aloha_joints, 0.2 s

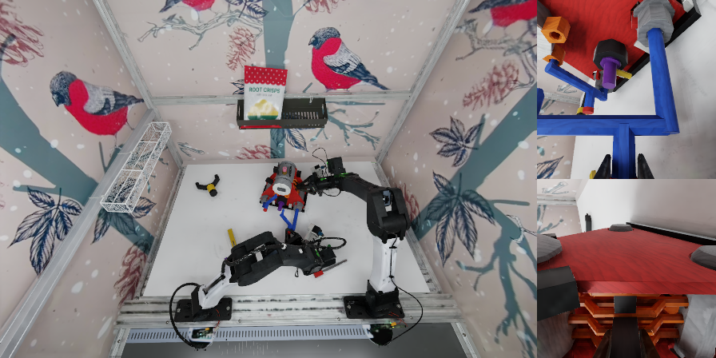R joints 10 121 87 -19 -52 43, 474 -88 119, 23 84 -49, -12 -47 -87, 18. L joints -74 129 82 -45 -73 -28, 272 -22 70, 90 31 -29, -12 -48 -87, 17. Camera -124 54 897, 64 1 -77, -1 -100 -2
[-1.287, 2.250, 1.423, -0.784, -1.279, -0.486, 0.19, 0.177, 2.118, 1.525, -0.324, -0.905, 0.748, 0.19]

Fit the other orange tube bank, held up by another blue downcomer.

[-1.270, 2.254, 1.428, -0.734, -1.277, -0.439, 0.02, 0.179, 2.125, 1.527, -0.314, -0.909, 0.748, 0.05]
